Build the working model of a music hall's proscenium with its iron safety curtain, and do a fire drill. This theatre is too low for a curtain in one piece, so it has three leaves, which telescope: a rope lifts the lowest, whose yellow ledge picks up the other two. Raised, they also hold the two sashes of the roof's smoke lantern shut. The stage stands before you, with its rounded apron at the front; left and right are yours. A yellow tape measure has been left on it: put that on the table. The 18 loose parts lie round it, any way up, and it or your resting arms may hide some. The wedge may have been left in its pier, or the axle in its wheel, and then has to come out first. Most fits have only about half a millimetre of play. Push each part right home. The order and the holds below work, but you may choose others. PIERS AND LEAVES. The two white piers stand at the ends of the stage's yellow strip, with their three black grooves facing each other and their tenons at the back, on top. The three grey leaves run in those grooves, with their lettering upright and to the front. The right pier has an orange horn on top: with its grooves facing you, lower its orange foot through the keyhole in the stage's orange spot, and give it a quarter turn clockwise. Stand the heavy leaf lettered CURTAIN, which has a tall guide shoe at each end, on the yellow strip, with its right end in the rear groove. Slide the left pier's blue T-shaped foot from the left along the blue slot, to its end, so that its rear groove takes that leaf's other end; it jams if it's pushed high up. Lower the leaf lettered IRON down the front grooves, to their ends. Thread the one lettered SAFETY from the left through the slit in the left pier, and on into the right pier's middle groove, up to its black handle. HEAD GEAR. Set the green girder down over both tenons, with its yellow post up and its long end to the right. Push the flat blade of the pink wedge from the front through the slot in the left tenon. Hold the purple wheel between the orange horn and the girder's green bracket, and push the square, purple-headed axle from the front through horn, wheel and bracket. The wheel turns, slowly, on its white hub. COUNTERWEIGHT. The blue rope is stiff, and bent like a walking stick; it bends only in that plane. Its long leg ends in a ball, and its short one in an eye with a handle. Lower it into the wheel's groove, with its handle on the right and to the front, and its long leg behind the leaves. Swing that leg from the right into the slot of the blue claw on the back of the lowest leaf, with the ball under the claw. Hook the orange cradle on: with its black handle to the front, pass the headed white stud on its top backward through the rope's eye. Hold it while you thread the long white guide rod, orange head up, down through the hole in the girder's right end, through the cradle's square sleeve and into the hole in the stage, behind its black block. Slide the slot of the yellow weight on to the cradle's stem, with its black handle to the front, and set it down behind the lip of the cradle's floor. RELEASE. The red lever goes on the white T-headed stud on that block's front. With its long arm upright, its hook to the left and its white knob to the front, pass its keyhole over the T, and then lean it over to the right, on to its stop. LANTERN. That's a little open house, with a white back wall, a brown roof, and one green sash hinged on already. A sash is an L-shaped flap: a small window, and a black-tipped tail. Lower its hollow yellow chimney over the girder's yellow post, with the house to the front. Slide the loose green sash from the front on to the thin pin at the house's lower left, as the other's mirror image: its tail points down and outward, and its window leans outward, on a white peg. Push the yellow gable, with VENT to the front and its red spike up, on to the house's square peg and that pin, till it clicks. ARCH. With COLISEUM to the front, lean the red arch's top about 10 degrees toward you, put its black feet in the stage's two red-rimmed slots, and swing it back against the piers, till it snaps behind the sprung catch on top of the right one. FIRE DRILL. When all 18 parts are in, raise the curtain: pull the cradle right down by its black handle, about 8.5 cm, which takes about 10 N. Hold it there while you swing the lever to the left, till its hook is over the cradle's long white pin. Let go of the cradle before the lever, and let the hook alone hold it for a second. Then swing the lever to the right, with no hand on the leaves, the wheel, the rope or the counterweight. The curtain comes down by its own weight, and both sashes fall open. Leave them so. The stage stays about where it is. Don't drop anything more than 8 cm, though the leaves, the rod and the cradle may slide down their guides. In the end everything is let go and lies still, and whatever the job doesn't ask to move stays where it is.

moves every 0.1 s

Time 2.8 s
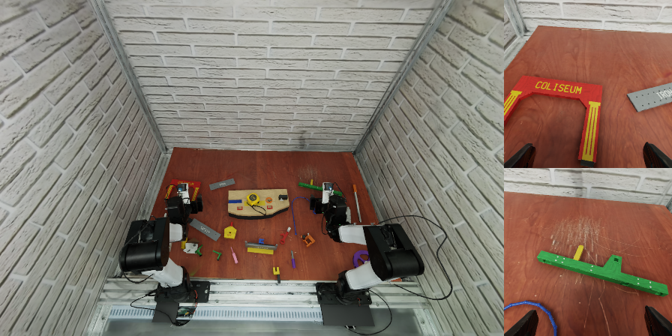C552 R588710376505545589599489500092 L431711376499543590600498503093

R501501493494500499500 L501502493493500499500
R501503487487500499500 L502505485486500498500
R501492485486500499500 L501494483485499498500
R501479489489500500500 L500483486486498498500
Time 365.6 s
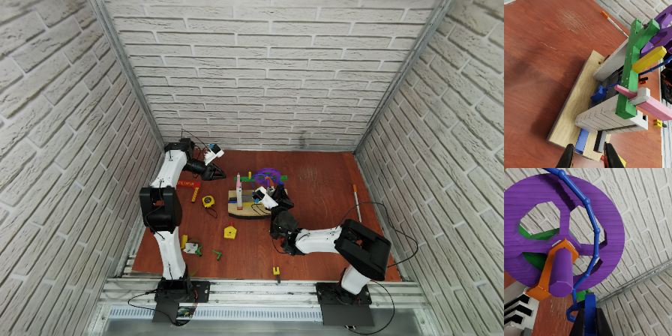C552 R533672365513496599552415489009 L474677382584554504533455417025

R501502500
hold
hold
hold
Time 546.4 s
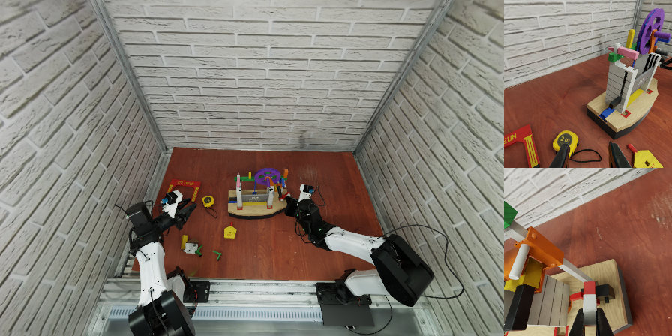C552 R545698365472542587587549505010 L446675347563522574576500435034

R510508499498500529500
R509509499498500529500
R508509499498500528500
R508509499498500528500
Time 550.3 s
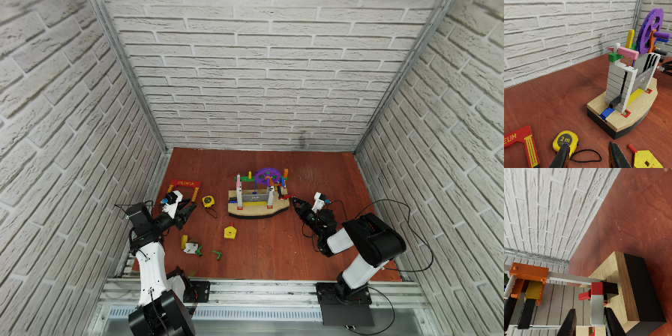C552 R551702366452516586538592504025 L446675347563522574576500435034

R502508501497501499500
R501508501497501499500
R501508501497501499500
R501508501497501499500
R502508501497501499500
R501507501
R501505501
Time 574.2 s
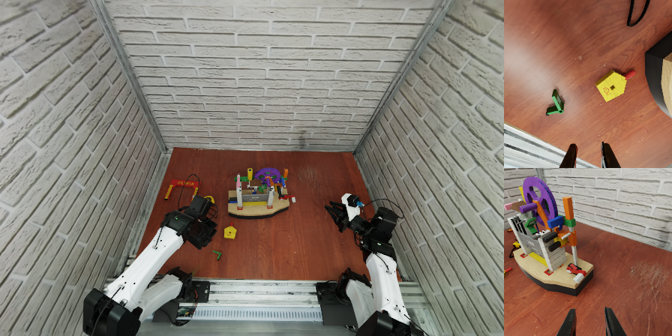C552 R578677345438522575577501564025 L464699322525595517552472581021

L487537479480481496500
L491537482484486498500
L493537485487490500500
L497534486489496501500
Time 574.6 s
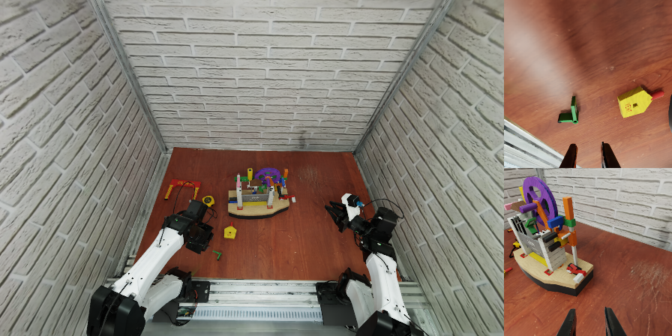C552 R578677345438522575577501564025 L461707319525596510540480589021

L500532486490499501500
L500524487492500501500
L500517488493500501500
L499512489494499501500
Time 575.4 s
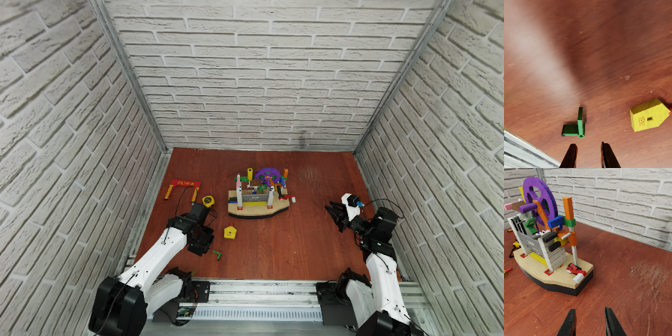C552 R578677345438522575577501564025 L461714318524597506539485591021

L499506492496500500500
L500503496
L500501497
L500501498
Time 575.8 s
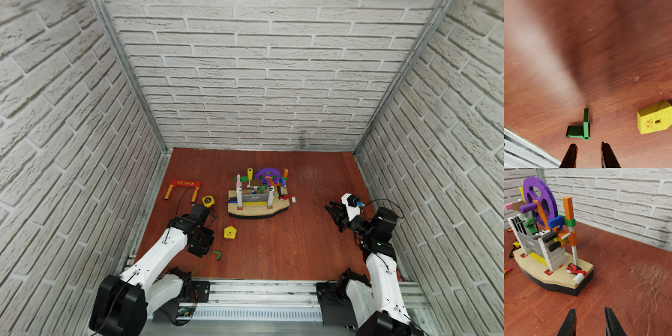C552 R578677345438522575577501564025 L461715317524597504539487591021

hold
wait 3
L501507498
L503514497500499501500
L503513498
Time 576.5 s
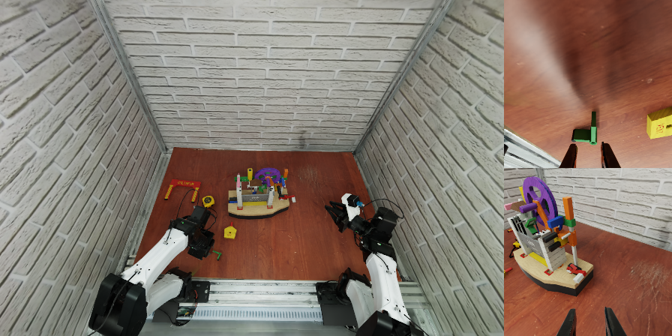C552 R578677345438522575577501564025 L461718314523597501540490591021

L504511503503498501500
L504509508504498501500
L504509509504498501500
L502508509504498501500
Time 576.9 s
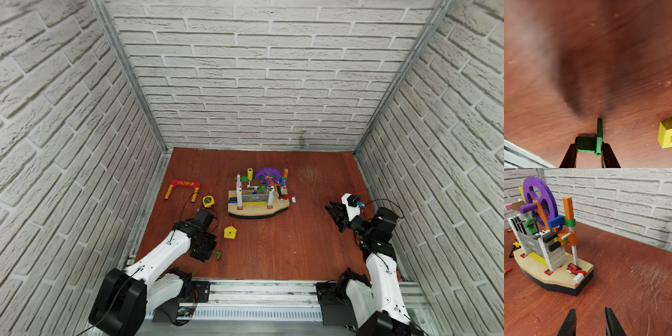C552 R578677345438522575577501564025 L462721313524597500539491591021

L502507510504498501500
L501507509504499501500
L501507508504499501500
L501507508504499501500
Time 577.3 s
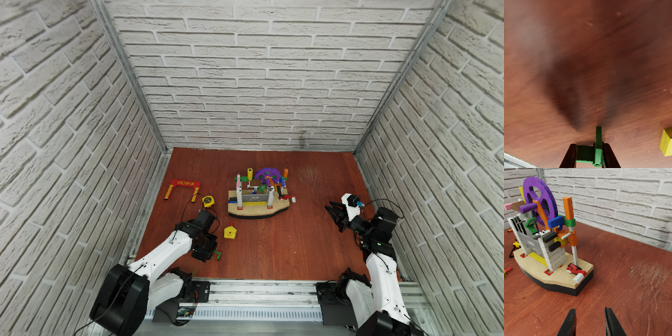C552 R578677345438522575577501564025 L463723314524597500539490592021

L501506508504499501500
L501505509504499501500
L500503508504499501500
L500501508504499501500
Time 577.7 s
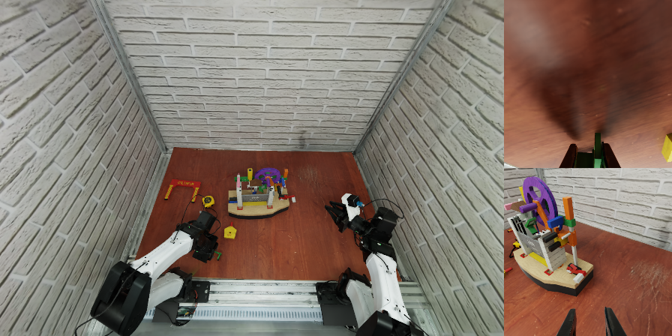C552 R578677345438522575577501564025 L463725314524597501538489592021

L499500507503499501500
L499500506503499501500
L499500506503499502500
L499500505
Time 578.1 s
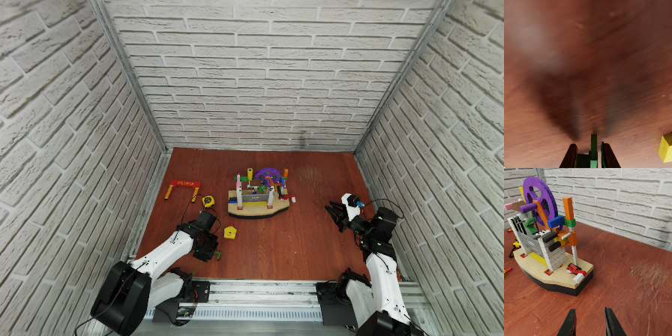C552 R578677345438522575577501564025 L463725315524597503538488592021

L499500504
L499500502
hold
hold
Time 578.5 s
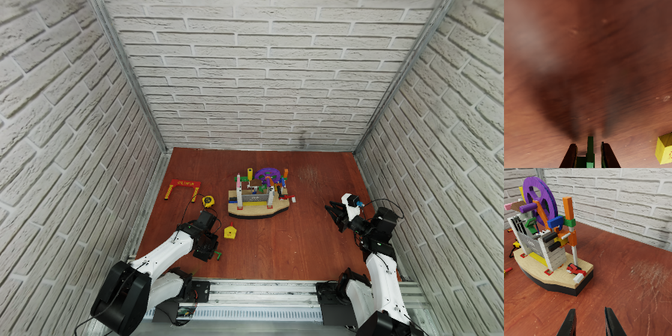C552 R578677345438522575577501564025 L463725316522597504538487592021

hold
hold
L500500500500501499479
L500500500500501499479
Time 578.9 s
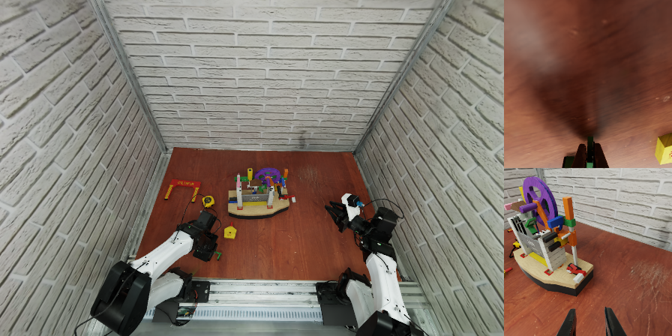C552 R578677345438522575577501564025 L463725316522597504538487592005

L500500500500501499494
hold
hold
hold
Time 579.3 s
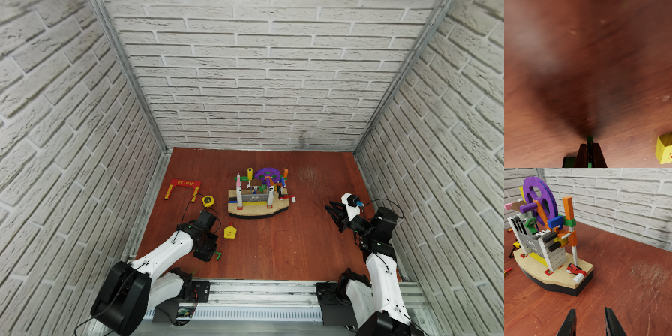C552 R578677345438522575577501564025 L463725316522597505538487591004

hold
hold
hold
hold
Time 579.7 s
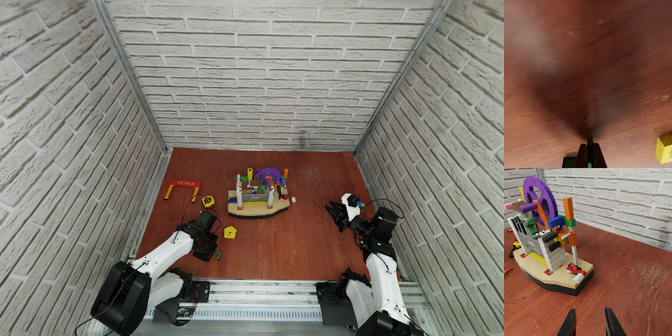C552 R578677345438522575577501564025 L463725316523597505539487591004

hold
L496490493497500502496
L492480487494501504496
L496472497501504504496
L502466512510507503496
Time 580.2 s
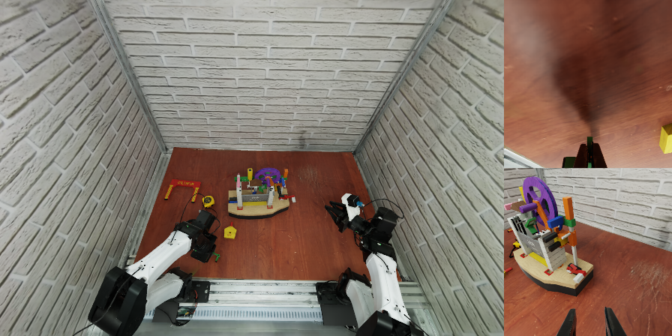C552 R578677345438522575577501564025 L462722313521598501540490591004

L507467523520512503496
L509468529526515504496
L513465535533517505496
L517460541538518506496
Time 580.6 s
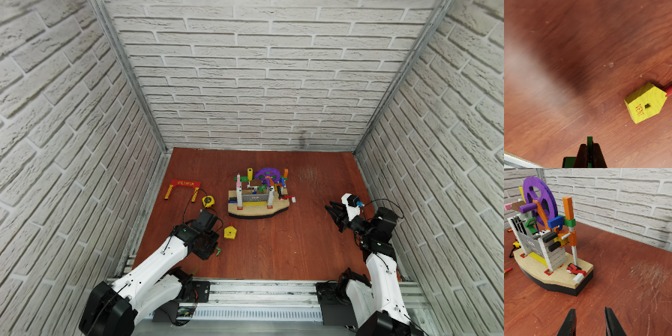C552 R578677345438522575577501564025 L466713319522595520555471578004

L523453547544517505496
L525447550547515504496
L527441551550512504496
L528438551552509503496
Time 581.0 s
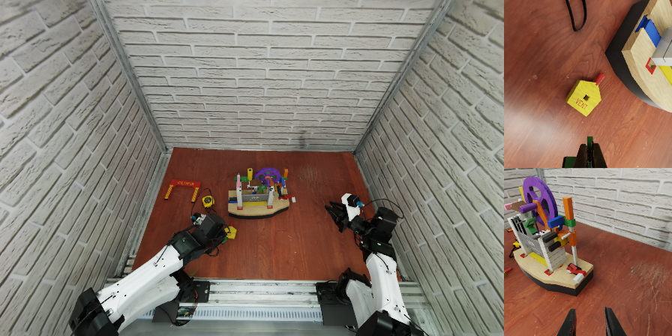C552 R578677345438522575577501564025 L473703327525584548569449552004

L528434549553503502496
L527431547554498501496
L526426543553490499496
L524421541552485496496
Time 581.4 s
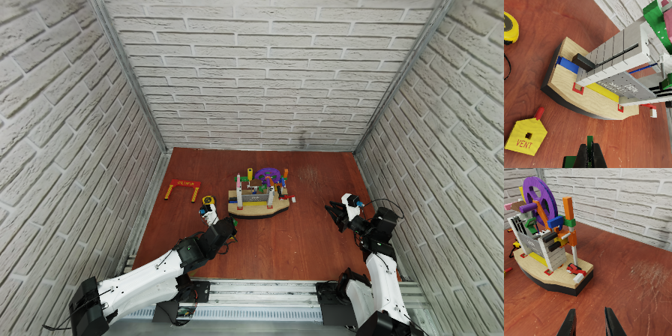C552 R578677345438522575577501564025 L484687338529551581574435515004

L523426537547479494496
L521432534542476492496
L522445531532479492496
L523456528524482491496
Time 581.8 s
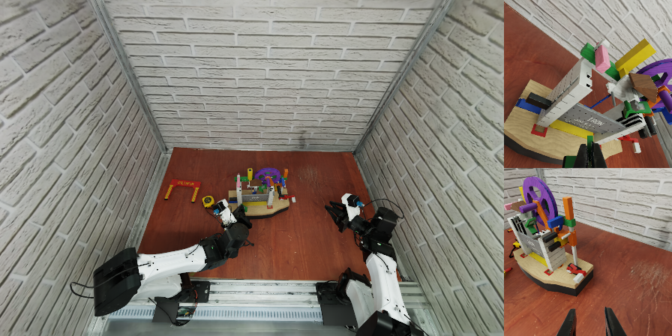C552 R578677345438522575577501564025 L494680347515523596577437503004

L518465528516488492496
L516474528510493493496
L507480525506496494496
L502483523504496495496
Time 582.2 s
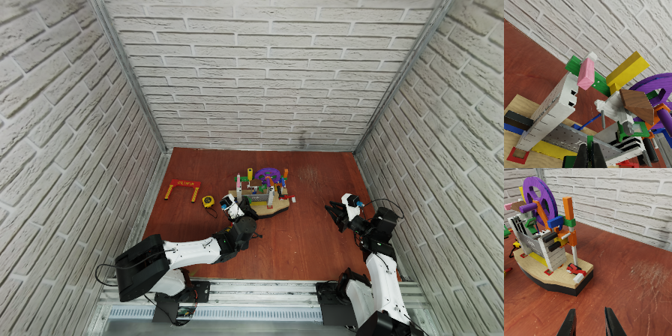C552 R578677345438522575577501564025 L497679355507517598577437505004

L504483515504499494496
L507482509504500494496
L508483505504501494496
L508483504504500494496
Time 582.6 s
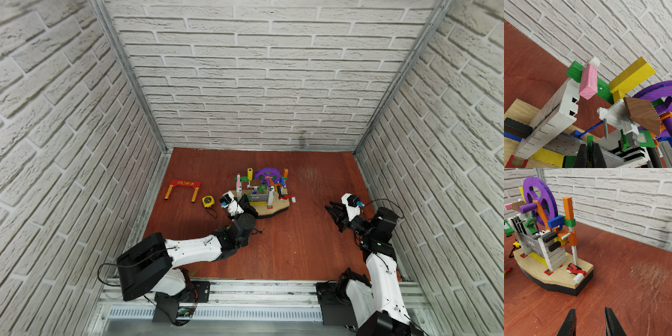C552 R578677345438522575577501564025 L496679357507518598577437506004

L507483504504500494496
L507483504504500494496
L505485504504500495496
L503490502503500497496
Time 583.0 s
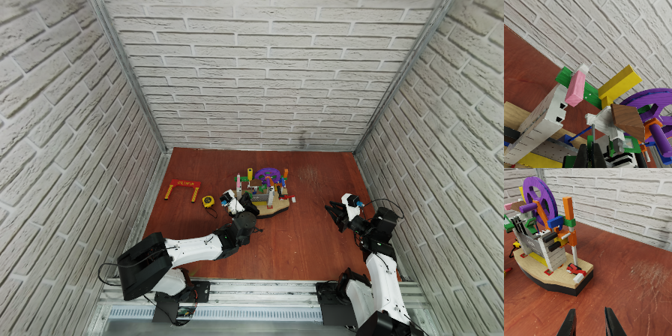C552 R578677345438522575577501564025 L498675358508514599574433504005

L502496501
hold
hold
hold
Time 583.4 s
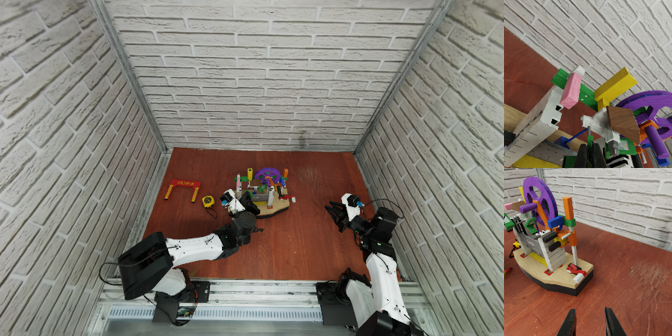C552 R578677345438522575577501564025 L498674358508513599574433503005

hold
L499500502
L499501504
L499501504
L500501504
L500500503
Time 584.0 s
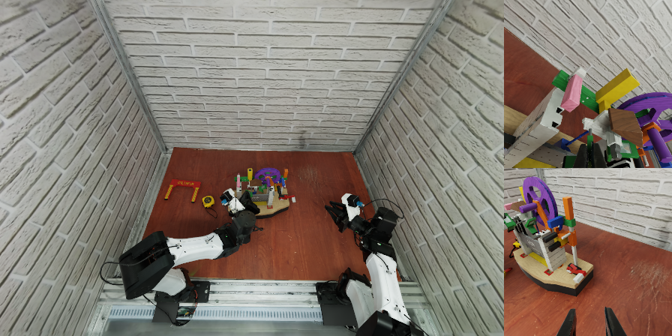C552 R578677345438522575577501564025 L498674359507513599574433504005

L500500503
L500500503
L500500503
L501500504
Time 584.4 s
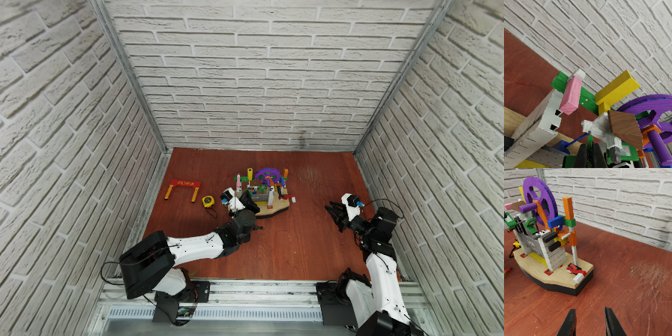C552 R578677345438522575577501564025 L498674359507513599574433503005

L500501504
L500501506
L500500507
L500499506
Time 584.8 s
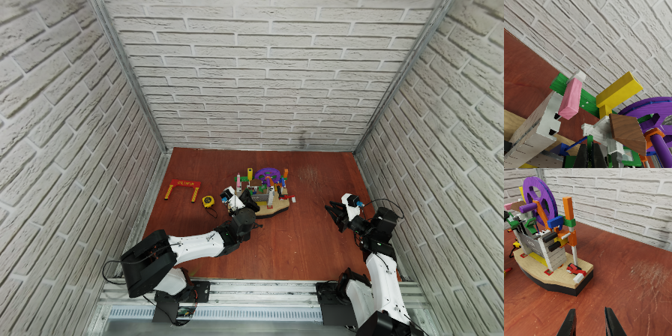C552 R578677345438522575577501564025 L498674361507513599574433504005

L500499503
hold
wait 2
L500500504
L499500507
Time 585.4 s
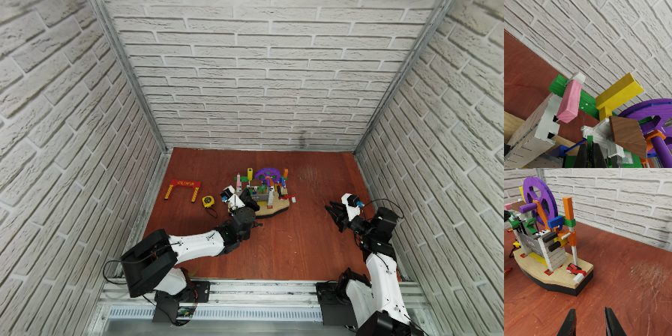C552 R578677345438522575577501564025 L498674362507513599574433504005

L499499509
L500499509
L500499508
L500499508
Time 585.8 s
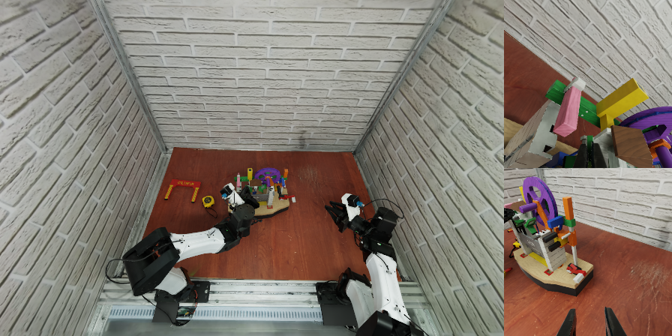C552 R578677345438522575577501564025 L498674365508514599574433504005

L500499506
L500499504
hold
hold
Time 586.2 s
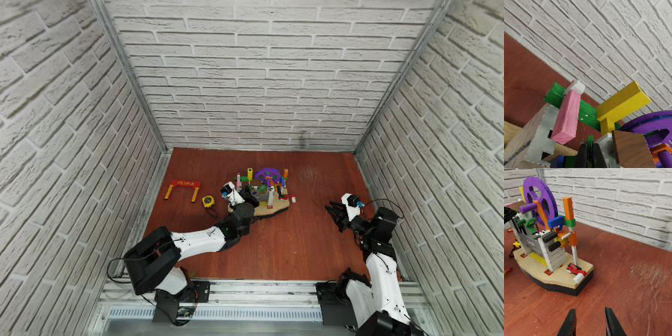C552 R578677345438522575577501564025 L498674366508514599574433504005

hold
L500500500501500500516
L500500500501500500516
L500500500501500500513
hold
